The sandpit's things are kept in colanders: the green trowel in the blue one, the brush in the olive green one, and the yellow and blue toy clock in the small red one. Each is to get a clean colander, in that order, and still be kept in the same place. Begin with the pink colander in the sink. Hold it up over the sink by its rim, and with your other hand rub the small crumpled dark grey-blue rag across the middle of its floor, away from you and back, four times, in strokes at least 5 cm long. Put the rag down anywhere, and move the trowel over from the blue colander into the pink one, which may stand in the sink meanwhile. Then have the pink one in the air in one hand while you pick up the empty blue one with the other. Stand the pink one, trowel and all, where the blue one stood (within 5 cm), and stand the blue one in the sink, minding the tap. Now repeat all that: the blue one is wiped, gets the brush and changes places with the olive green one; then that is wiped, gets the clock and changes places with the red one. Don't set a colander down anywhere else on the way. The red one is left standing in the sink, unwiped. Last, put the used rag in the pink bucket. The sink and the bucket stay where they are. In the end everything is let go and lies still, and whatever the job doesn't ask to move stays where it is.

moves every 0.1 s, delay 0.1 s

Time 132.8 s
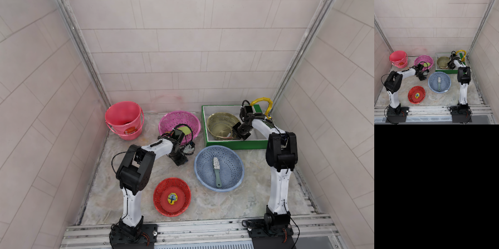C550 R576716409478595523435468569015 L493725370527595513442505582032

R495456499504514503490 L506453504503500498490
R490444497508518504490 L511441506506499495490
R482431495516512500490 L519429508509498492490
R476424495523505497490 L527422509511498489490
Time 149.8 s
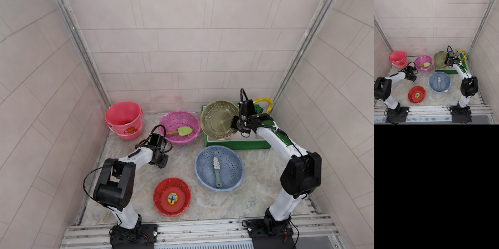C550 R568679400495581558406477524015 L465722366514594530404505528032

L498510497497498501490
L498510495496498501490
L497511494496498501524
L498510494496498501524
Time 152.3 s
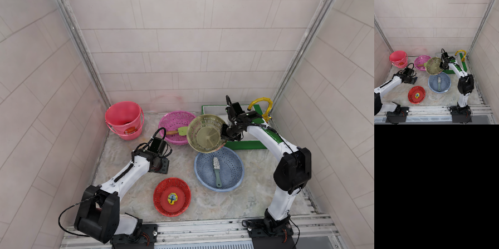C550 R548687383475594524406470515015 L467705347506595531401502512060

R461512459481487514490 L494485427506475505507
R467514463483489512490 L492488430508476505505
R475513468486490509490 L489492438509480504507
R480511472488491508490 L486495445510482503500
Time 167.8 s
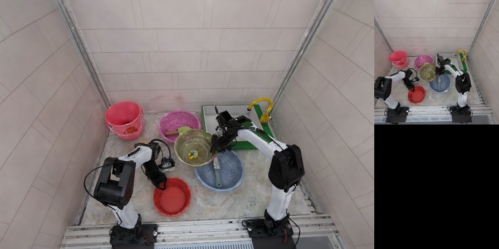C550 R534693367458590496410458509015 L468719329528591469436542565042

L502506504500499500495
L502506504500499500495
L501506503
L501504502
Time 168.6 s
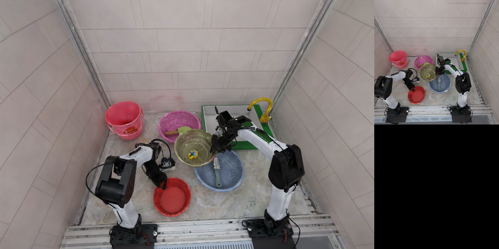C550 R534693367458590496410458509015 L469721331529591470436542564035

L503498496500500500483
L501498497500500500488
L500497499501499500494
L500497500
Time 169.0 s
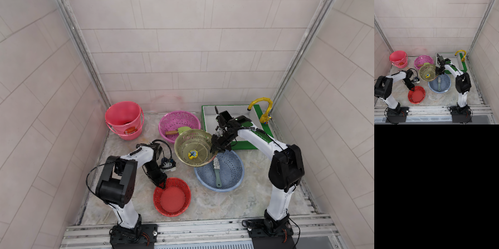C550 R534693367458590496410458509015 L470721330529591469436542564016

L500497500
L500497500
L500497500501500500493
L500497500501500500493
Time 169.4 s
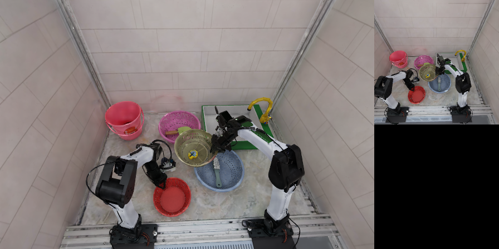C550 R534693367458590496410458509015 L470721330528591469435542564014

L500497501
L500498501
hold
hold
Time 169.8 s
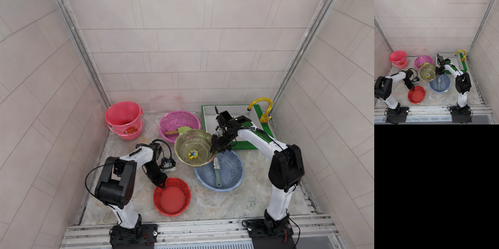C550 R534693367458590496410458509015 L470721330529591470435542564008

L500499500500501500492
L500499500500501500492
hold
hold
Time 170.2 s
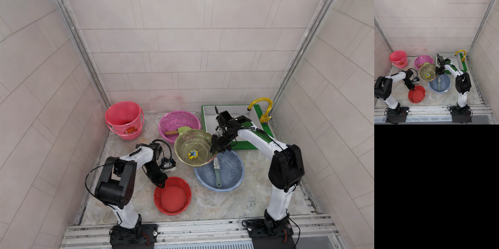C550 R534693367458590496410458509015 L470721330529591470435542564003

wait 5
L499495500
L499490500
L498480501500499500499
L496472500500497500499
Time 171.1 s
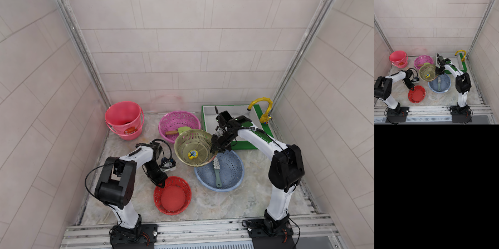C550 R534693367458590496410458509015 L470719330529591470435542564003

L486469502500491500499
L478470503498485500499
L466473509497476500499
L462476515497471500499
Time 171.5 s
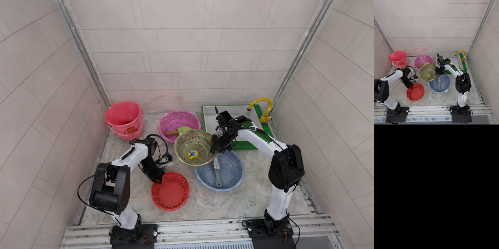C550 R534693367458590496410458509015 L466710332531592475430540560003

L459477521498467499499
L459477526498466499499
L460476531499466498499
L462477534498466498499
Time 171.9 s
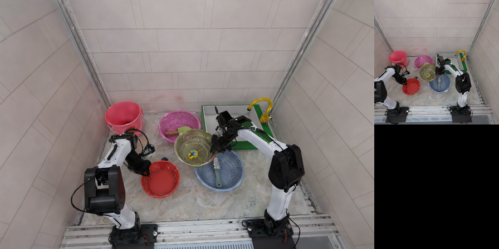C550 R534693367458590496410458509015 L451703340536592487414539534003

L464478537496468497499
L466480539495469496499
L471480539496472495499
L475479537496474495499
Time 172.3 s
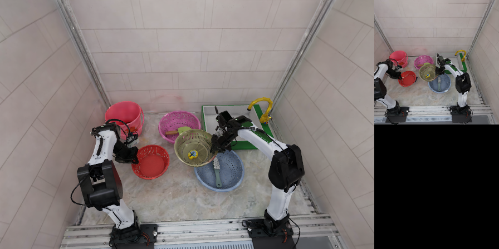C550 R534693367458590496410458509015 L437694353538593501408537507003

R498498497500497500490 L481482531496479495499
R495496494500495500490 L485485527496481495499
R490492487500489500490 L490491519495485495499
R484489481500485500490 L492495514495488495499
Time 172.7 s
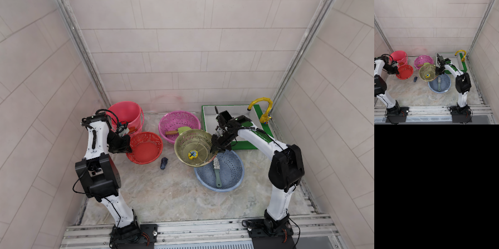C550 R534693367458590496410458507015 L430686363537592509408538490003

R476488471500478500490 L495500509496491495499
R472489464499473500490 L497504505497493496499
R467494456498468499490 L499506503497495496499
R463498451497465499490 L499506504498496497499
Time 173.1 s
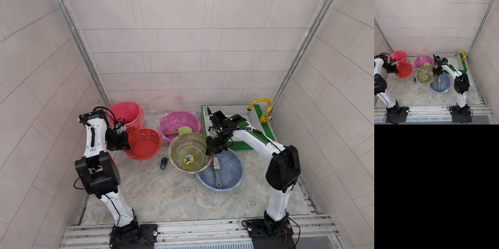C550 R526689360459591489410458488015 L428684365538592509409539484003

R460503449497463499490 L499506504498496497499
R458506449496463499490 L499506505499497497499
R459507454497466499490 L499505504499497497499
R462508458497469499490 L499503504
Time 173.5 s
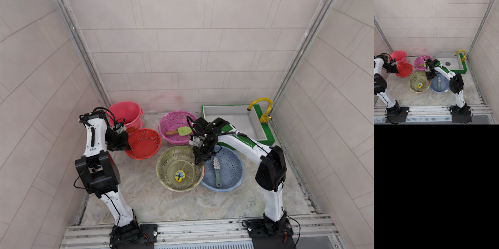C550 R511690347467591476420459456015 L429685365540591508410540481003

R469507464497475499490 L499501503
R475506469497479499490 L499500503
R483504475496484498490 L499500502
R488502479496487498490 L499500502
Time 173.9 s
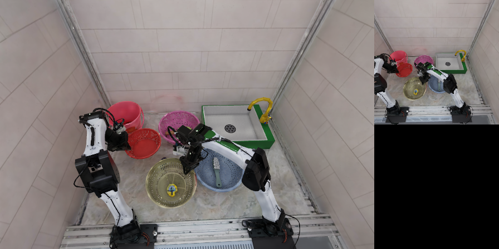C550 R499693337474591468434459437015 L428686365541591508412542479003

R496501484496492498490
R502501487496495498490
R505500490496497498490
R504500491497498498490
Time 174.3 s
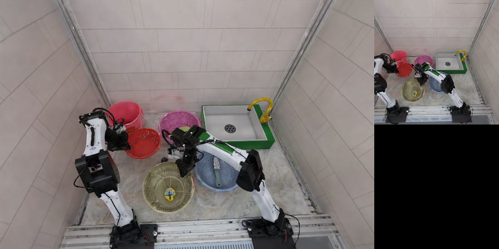C550 R496693335477591466439459432015 L428686366541591509411542480003

R504500492497498498490
R503500492497498498490
R503500493497498499490
R501500494
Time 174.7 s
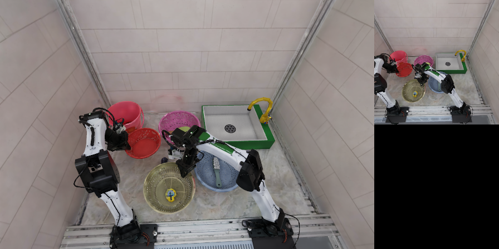C550 R497693334478591465439459432015 L428686366541591509411542480003

R500500496
R499500498
hold
hold
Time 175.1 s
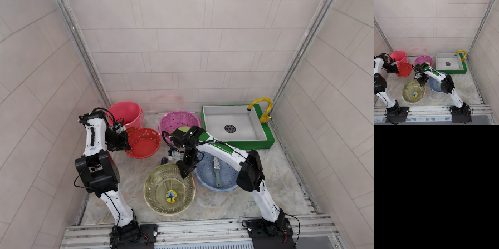C550 R497693332479590463440458432015 L428686366541591509411542480003

hold
hold
hold
hold
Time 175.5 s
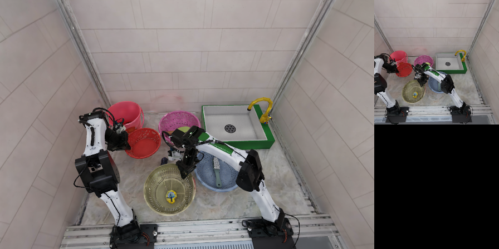C550 R497693332479590463440458432015 L428686366541591509411542480003

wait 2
R500505500501500499490
R500509501
R500518502502500497490
R500527502503501496490
R499537503503500494490
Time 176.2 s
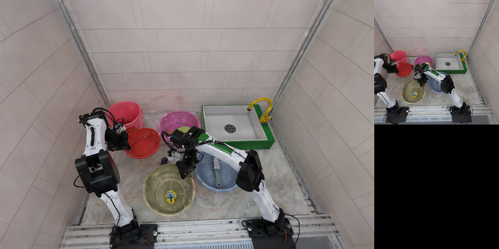C550 R497694332479590463440458432015 L428686366541591509411542480003

R499543504505501494490
R498542506505501495490
R499541506505501496490
R498535508505501498490
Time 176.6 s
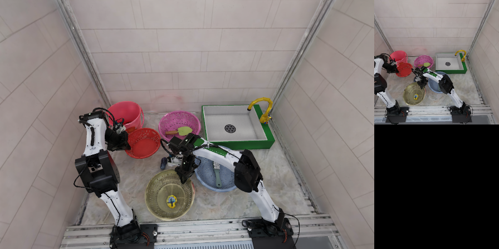C550 R497705331483591463439461431015 L428686366541591509411542480003

R500532508505501498490
R501527507504501498490
R501523506504501498490
R501517505504501498490
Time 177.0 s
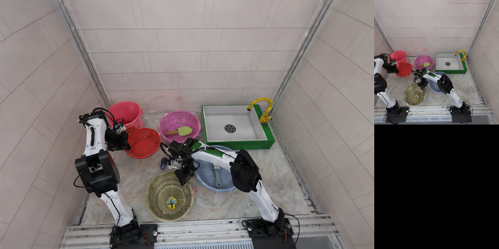C550 R496713332484592464439462431015 L428686366541591509411542480003

R502512504503501498490
R503509504503501498490
R505508503502502497490
R505508503502502497531
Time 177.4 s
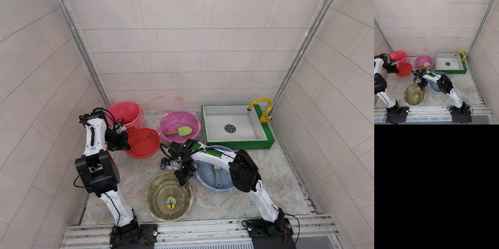C550 R495715332483592465439462430015 L428686366541591509411542480003

R506508502502501497531
R505506503502501497524
R504504503502501498500
R502502503
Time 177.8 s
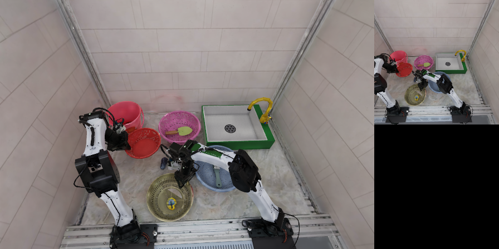C550 R496716332484592465438463431044 L428686366541591509411542480003

R502501502
hold
hold
hold
